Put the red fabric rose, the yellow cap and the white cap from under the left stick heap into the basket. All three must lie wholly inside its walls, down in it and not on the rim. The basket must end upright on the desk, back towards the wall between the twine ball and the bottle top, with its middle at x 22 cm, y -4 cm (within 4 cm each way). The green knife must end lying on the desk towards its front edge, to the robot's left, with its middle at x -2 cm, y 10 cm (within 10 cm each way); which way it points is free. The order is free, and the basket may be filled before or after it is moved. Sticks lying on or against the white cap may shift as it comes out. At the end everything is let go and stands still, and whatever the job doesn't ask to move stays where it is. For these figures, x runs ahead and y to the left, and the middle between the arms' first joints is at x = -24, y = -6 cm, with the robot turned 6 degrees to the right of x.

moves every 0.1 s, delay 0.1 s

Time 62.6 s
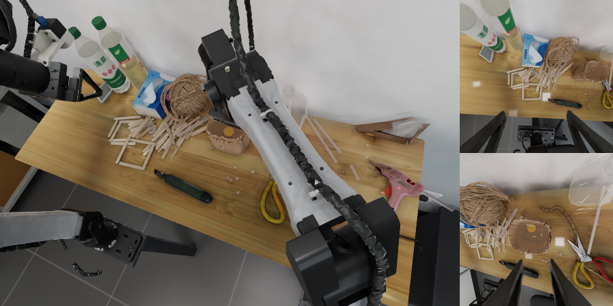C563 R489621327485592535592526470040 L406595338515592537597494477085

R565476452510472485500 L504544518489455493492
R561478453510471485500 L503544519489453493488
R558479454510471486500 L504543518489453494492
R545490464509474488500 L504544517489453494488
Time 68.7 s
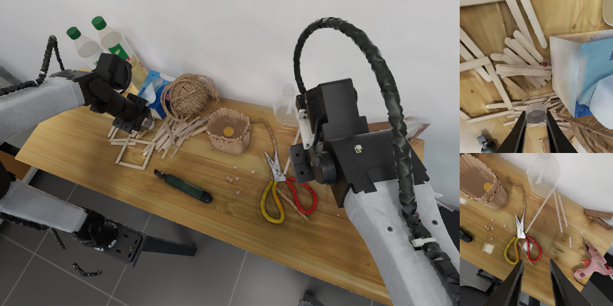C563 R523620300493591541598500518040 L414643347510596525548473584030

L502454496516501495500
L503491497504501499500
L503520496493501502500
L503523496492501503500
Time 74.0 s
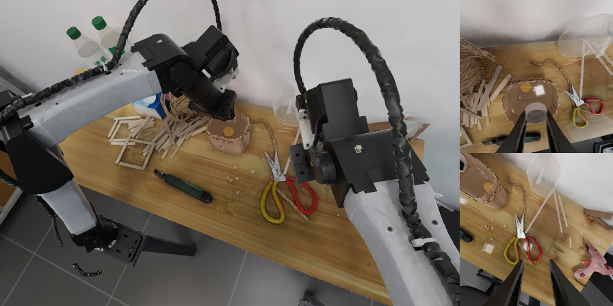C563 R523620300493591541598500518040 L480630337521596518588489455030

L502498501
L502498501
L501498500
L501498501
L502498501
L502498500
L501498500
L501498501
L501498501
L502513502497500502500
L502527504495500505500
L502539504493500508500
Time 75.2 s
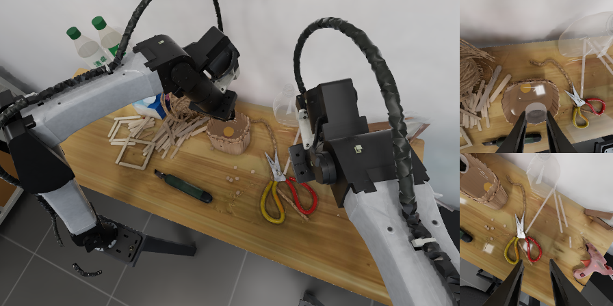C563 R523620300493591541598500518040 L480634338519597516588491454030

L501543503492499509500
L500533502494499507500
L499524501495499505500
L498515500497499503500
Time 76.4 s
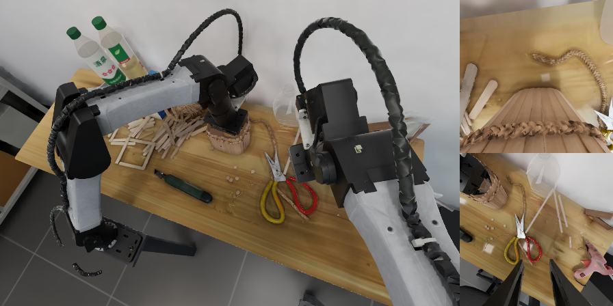C563 R523620300493591541598500518040 L480652338506600507589498455030

hold
hold
hold
L499499500499500500514
L499500499499500500510
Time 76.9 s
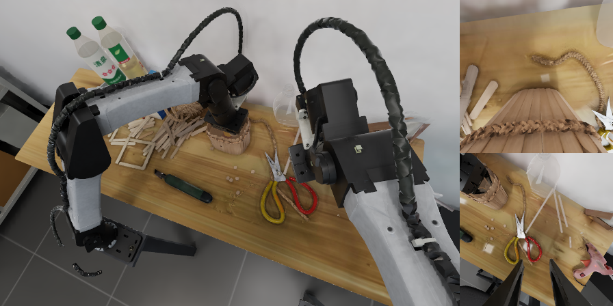C563 R523620300493591541598500518040 L480652338506600507589498455031

L498500499499500500506
L498500499
L498501499
L498501499
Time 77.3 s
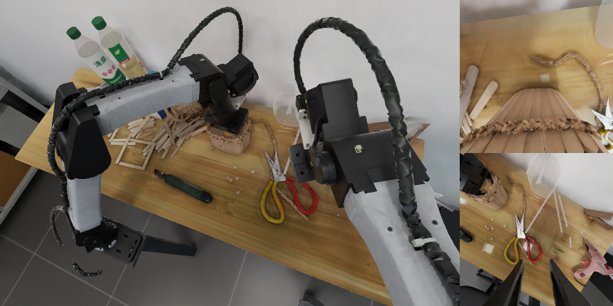C563 R523620300493591541598500518040 L480652338506600507589497455040

L498501499
L500484500501500497500
L501468501504500494500
L501441502511498490507
L501414503518497486507
L479421510525495485514
L455446516527493488510
L454489516521493493507
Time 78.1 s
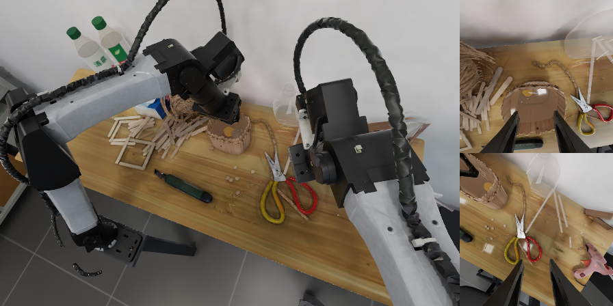C563 R523620300493591541598500518040 L475631337519595524590494456056

L468514523517494495500
L491525523513497495500
L502526516510500495500
L508515514510500494500
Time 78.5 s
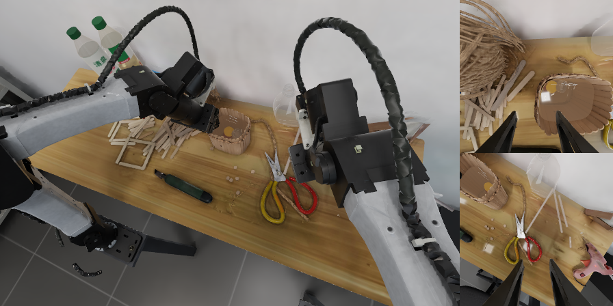C563 R523620300493591541598500518040 L465641340517593532591497460058

L508512513508500494500
L506509511507500496500
L504509509505500497500
L503506507504500498491
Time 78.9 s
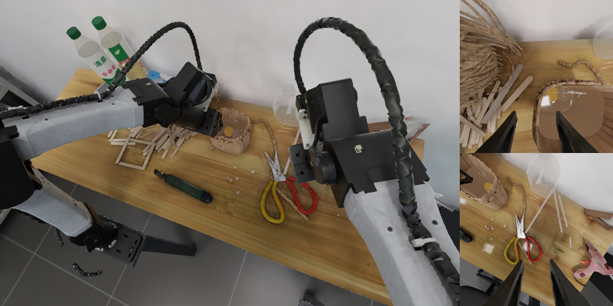C563 R523620300493591541598500518040 L466644341520591535591495459057

L501503506504499499491
L500501505503499499482
L499501504503499500482
L499501504503499500482
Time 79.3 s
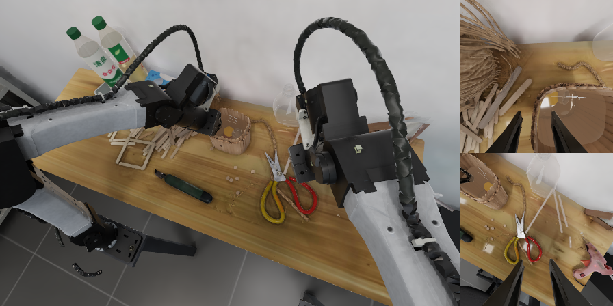C563 R523620300493591541598500518040 L467645342521591536591495459039

L499501504503499500482
L499501504503500500482
L499501503502500500486
L498502503502500500489
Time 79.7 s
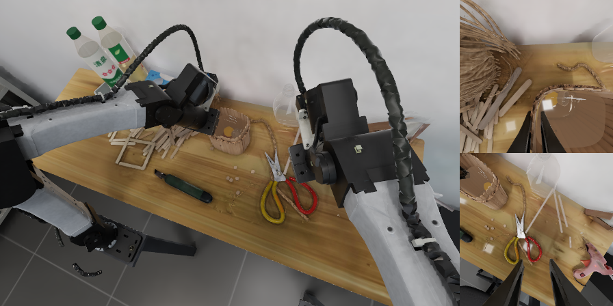C563 R523620300493591541598500518040 L467645342522590537591495459012

L498502502502499500492
L498502502502499500495
L498502502502499500495
L498502502
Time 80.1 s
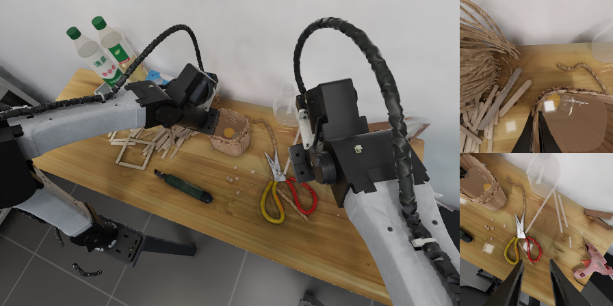C563 R523620300493591541598500518040 L467645342522590537591495459008

L498502502
L498502502
L498502502
L498502502
L498502502
L498502502
L498502502
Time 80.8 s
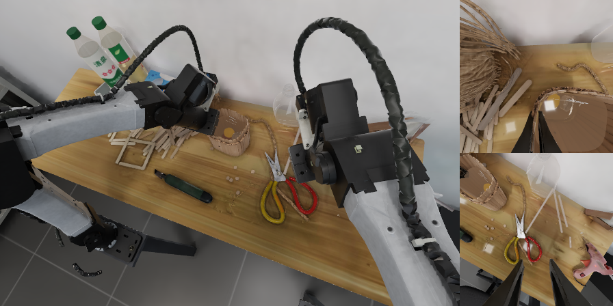C563 R523620300493591541598500518040 L467645342522590537591494459008

L498502502
L498502502
L498502502
L498502502
L498502502
L498490502
L498477503501497500493
L502468510501496500493
L507459517502496499493
L514465528502495497493
L513482534500495498493
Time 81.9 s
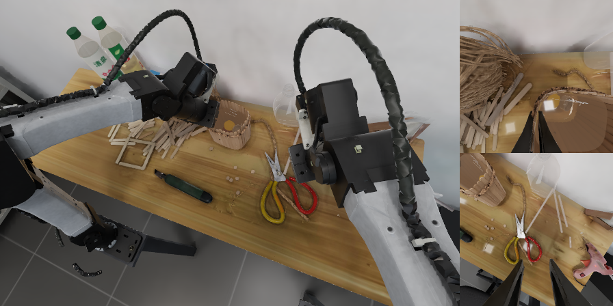C563 R523620300493591541598500518040 L469637346523589540592495460008

L512499535498494500493
L513504535498495500493
L511509525499497499493
L509511517
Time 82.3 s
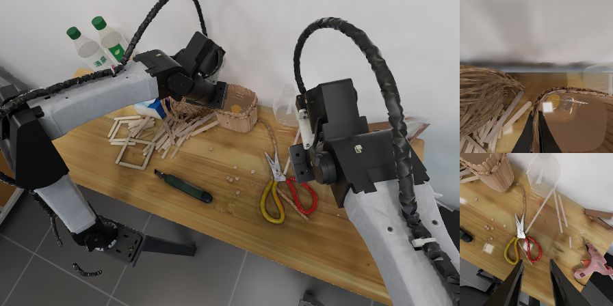C563 R523620300493591541598500518040 L474638357520589540594495465008

L505512509
L505511507501499497493
L504509505
L503507505
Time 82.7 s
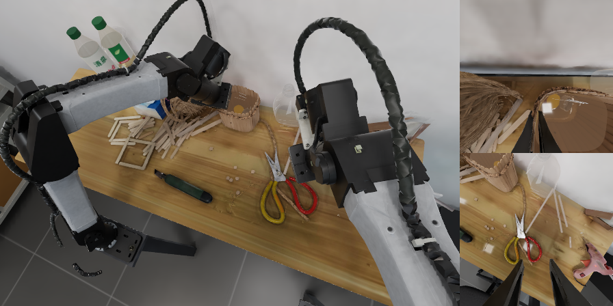C563 R523620300493591541598500518040 L474644359519590540594495466008

L504504505501499497493
L503504504
L502504503
L500503502
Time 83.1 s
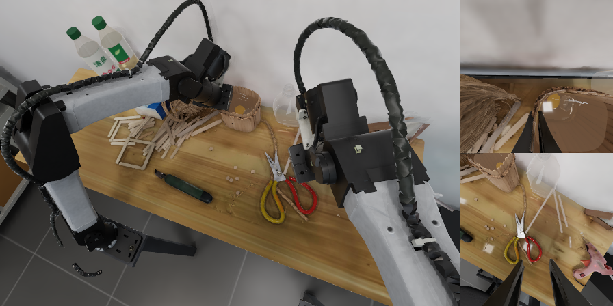C563 R523620300493591541598500518040 L475645360521589542594494466008

L500503501
L500503501
L500503501
L500503501
L500503501
L500503501
L500503501
L500503501
L500503501
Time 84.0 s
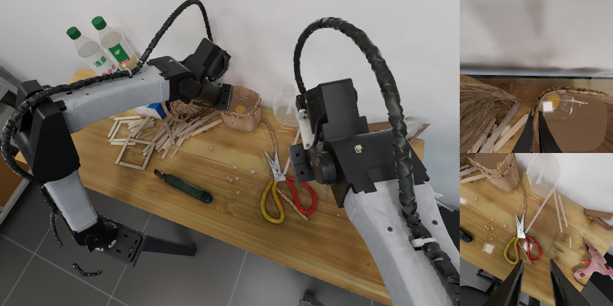C563 R523620300493591541598500518040 L475645360521589542594494466008

L500503501
L500503501
L500503501499500500535
L500503501499500500535
L500503500499500500524
L501498499
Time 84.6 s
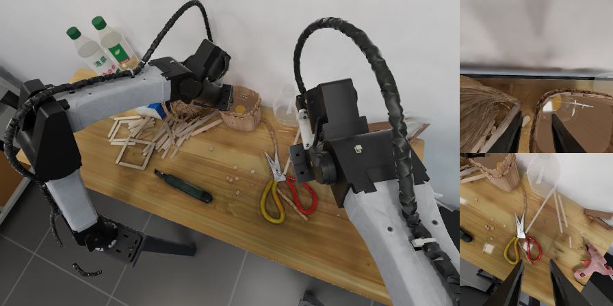C563 R523620300493591541598500518040 L475647360520589541594494467042

L502495499
L502495499
L502479500503501497500
L503464500505501494500
L502443500509501490500
L502422499513501486500
L494407488514501486500
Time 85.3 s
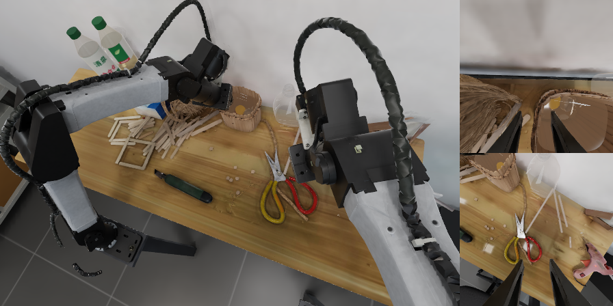C563 R523620300493591541598500518040 L475640360524587544594491467042

L488404477514501488500
L478426458506501498500
L469451444499500509500
L471476445495500514500
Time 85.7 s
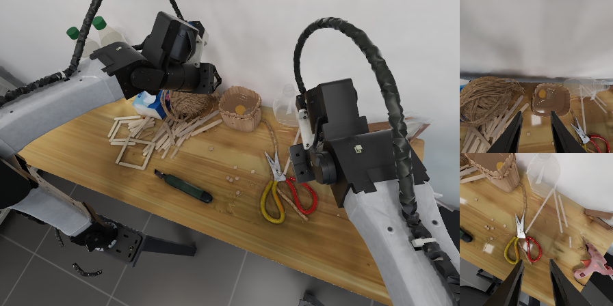C563 R523620300493591541598500518040 L471616355532579553593485466042

L472488454494499515500
L479499474495498512500
L487504488496499510500
L494504495498499507500
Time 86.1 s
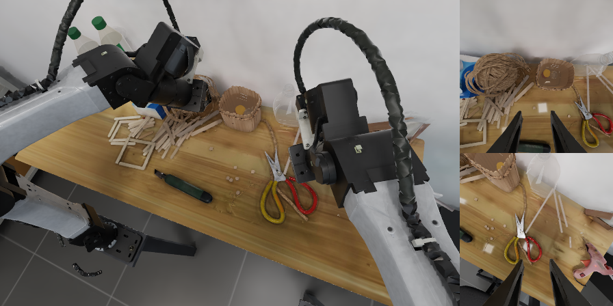C563 R523620300493591541598500518040 L466617343521586546594495467042

L499506498498500506500
L500502498499500504500
L500495498
L500489498
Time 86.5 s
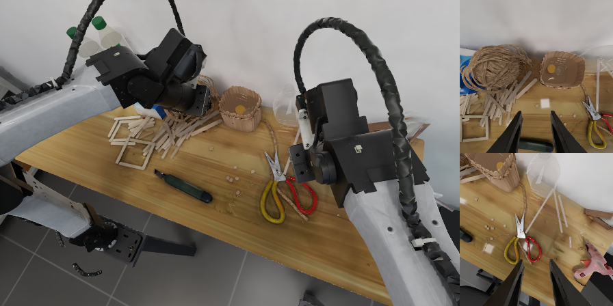C563 R523620300493591541598500518040 L465622342515589543595499467042

L500488498
L500488498
L500488498
L500488498
L500488498
L500489498
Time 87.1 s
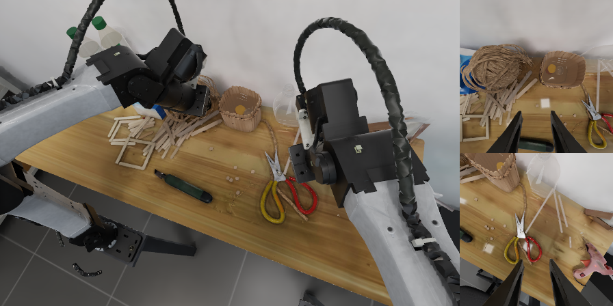C563 R523620300493591541598500518040 L465621342515589543595499468042

L500492497
L499494498
L499495499
L499495500
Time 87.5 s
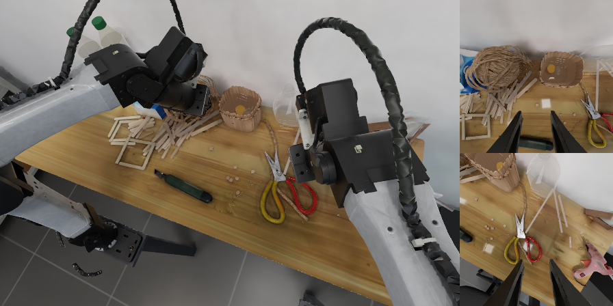C563 R523620300493591541598500518040 L465620342515589543594501467042

L500495500
L500495500
L500495500
L500495500
L500495500
L500495500
L500495500
L500496500
L500496500
L500497500
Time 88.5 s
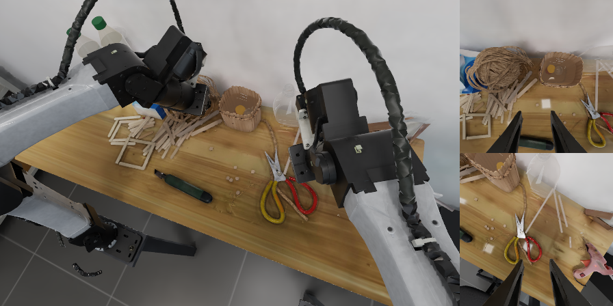C563 R523620300493591541598500518040 L465620342515589544594500467042

L500498500
hold
hold
hold
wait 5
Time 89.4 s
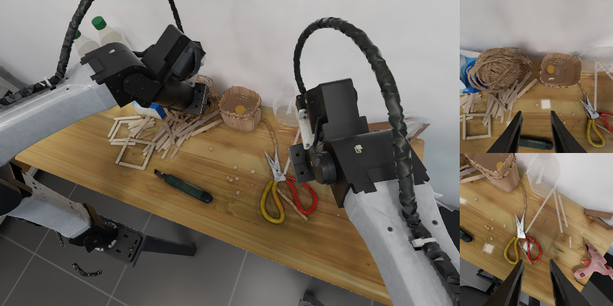C563 R523620300493591541598500518040 L465619342515588544594500467042

hold
hold
hold
hold
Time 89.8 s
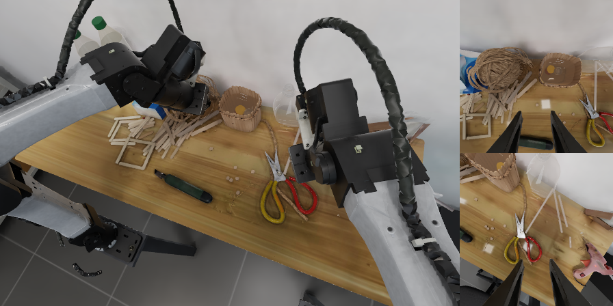C563 R523620300493591541598500518040 L465619342515588544594500467042

hold
hold
hold
hold
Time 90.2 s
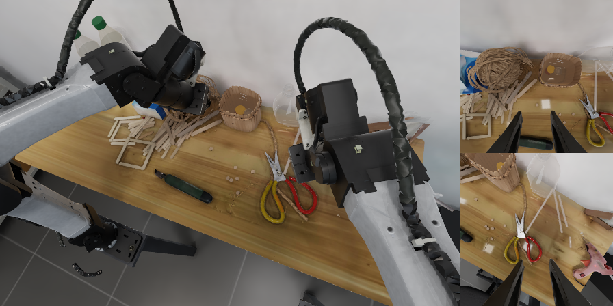C563 R523620300493591541598500518040 L465619342515588544594500467042

hold
hold
hold
hold
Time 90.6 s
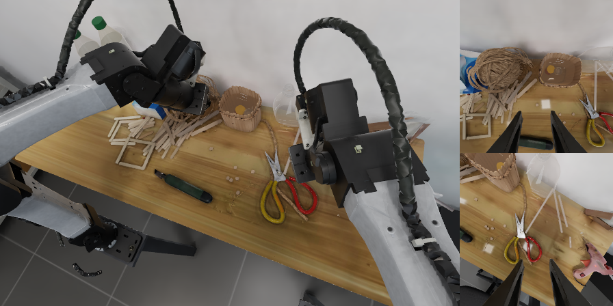C563 R523620300493591541598500518040 L465619342515588544594500467042

done
